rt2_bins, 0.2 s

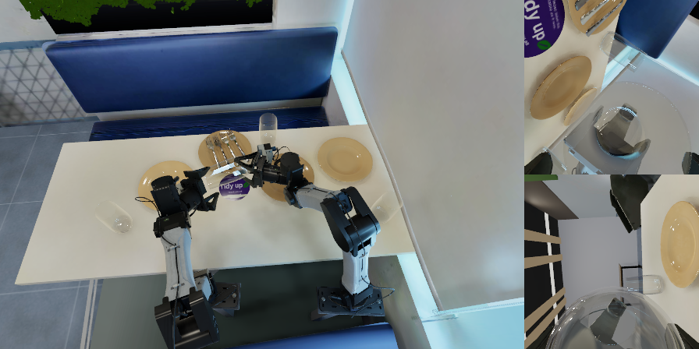R 377 145 205, 21 98 -3, -4 -2 -100, 75. L 312 228 216, 80 -44 -40, 55 27 79, 92. Camera -117 46 1003, 51 2 -86, 4 -100 0

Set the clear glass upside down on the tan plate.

0 131 122 126 115 121 126 161 113 142 134 127 127 133 0
